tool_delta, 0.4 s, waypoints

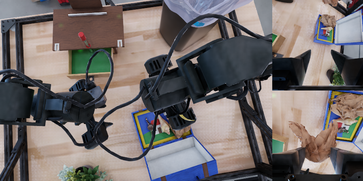R 64 480 70, -28 96 -3, 39 9 -92, 45. L -88 509 19, 53 85 -7, 40 -32 -86, 57. Camera 697, 0 98 18, 100 0 0

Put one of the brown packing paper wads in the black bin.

R549429416513489498489 L520510542504479441494
